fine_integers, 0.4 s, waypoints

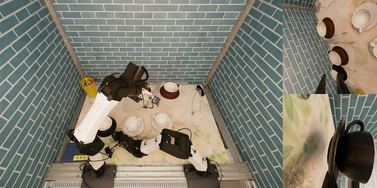R 215 245 81, 62 74 -27, 18 20 96, 4. L 297 32 409, 55 -46 -70, -54 44 -72, 18. Camera -132 57 892, 65 -1 -76, -1 -100 0
21468,24469,8142,7693,20835,15876,404,29696,3198,40947,-11237,23756,-10041,1769

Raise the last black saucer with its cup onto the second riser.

23207,20550,16637,8242,19938,16313,0,29671,3216,40960,-11226,23761,-10032,1818
